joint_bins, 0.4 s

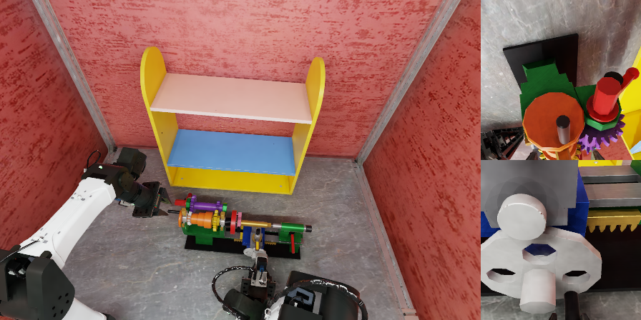R joints 71 107 22 31 65 52, 232 -108 29, 94 -7 -34, -8 -100 0, 16. L joints -7 92 82 -64 24 -94, 330 192 194, 19 -44 -88, 97 -7 24, 35. Camera -60 -33 882, 66 0 -75, 4 -100 3

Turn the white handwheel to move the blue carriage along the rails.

130 132 136 124 129 129 41 128 128 128 128 128 128 96
